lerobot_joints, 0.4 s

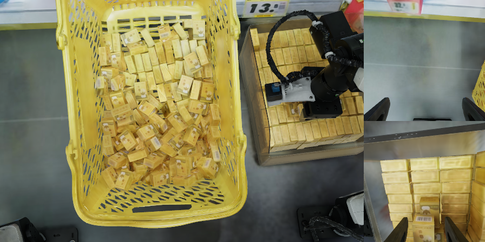R joints 13 87 71 -76 -12 -77, 237 -261 132, -7 20 -98, 100 0 -8, 48. L joints 12 77 97 -84 5 10, 276 395 294, 45 0 -89, 2 -100 0, 94. Camera -19 18 985, 28 -2 -96, -8 -100 0
{"right_j1.pos": 12.6, "right_j2.pos": 86.9, "right_j3.pos": 71.5, "right_j4.pos": -76.4, "right_j5.pos": -12.2, "right_j6.pos": -77.1, "right_grip.pos": 51, "left_j1.pos": 12.2, "left_j2.pos": 77.2, "left_j3.pos": 97.2, "left_j4.pos": -83.7, "left_j5.pos": 5.2, "left_j6.pos": 10.2, "left_grip.pos": 100}

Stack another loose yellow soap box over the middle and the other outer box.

{"right_j1.pos": 13.9, "right_j2.pos": 83.6, "right_j3.pos": 81.8, "right_j4.pos": -88.3, "right_j5.pos": -14.3, "right_j6.pos": -73.2, "right_grip.pos": 52, "left_j1.pos": 12.2, "left_j2.pos": 77.2, "left_j3.pos": 97.2, "left_j4.pos": -83.7, "left_j5.pos": 5.2, "left_j6.pos": 10.2, "left_grip.pos": 100}
